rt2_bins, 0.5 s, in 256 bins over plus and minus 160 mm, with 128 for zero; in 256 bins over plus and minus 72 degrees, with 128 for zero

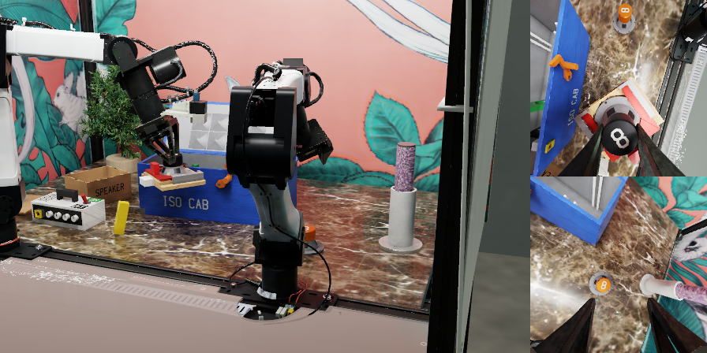R 228 -280 182, 63 -2 -77, 45 -81 38, 67. L 183 -1 188, 9 -39 -91, -97 -26 1, 42. Camera -973 -642 518, 90 34 -27, 35 -94 0

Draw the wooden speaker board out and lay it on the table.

0 134 90 104 147 149 87 67 140 40 64 129 128 68 255
